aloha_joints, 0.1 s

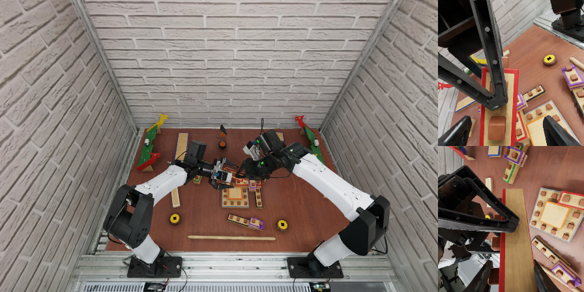R joints 34 91 87 -57 -26 32, 275 -28 236, 10 61 -78, 19 -78 -59, 43. L joints -26 94 62 -11 60 76, 290 5 207, -5 -94 -33, -79 24 -57, 76. Camera -118 65 903, 63 0 -78, 0 -100 0
[-0.451, 1.632, 1.078, -0.195, 1.054, 1.334, 0.81, 0.601, 1.582, 1.512, -0.991, -0.456, 0.554, 0.46]

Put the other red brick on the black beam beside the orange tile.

[-0.451, 1.634, 1.070, -0.167, 1.027, 1.335, 0.82, 0.601, 1.582, 1.512, -0.991, -0.456, 0.554, 0.00]
